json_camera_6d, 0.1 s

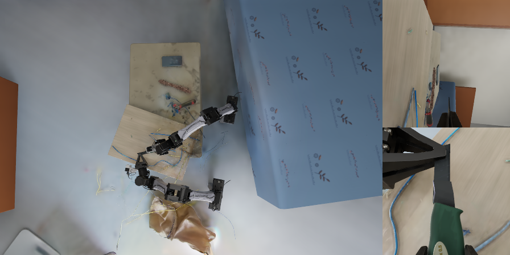R -242 148 1389, -67 26 70, -24 -96 13, 36. L -349 189 1391, -23 -95 21, -5 -20 -98, 3. Camera 1496, 0 -14 -99
{"right": {"position": [-0.242, 0.148, 1.389], "rotation": [-0.704, 0.078, -0.706, -0.238, -0.962, 0.131], "gripper": 0.036}, "left": {"position": [-0.349, 0.189, 1.391], "rotation": [-0.972, 0.236, 0.004, -0.053, -0.200, -0.978], "gripper": 0.003}}

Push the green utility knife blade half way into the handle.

{"right": {"position": [-0.254, 0.146, 1.370], "rotation": [-0.663, 0.036, -0.748, -0.215, -0.966, 0.144], "gripper": 0.000}, "left": {"position": [-0.316, 0.174, 1.378], "rotation": [-0.986, 0.167, -0.010, -0.024, -0.203, -0.979], "gripper": 0.000}}
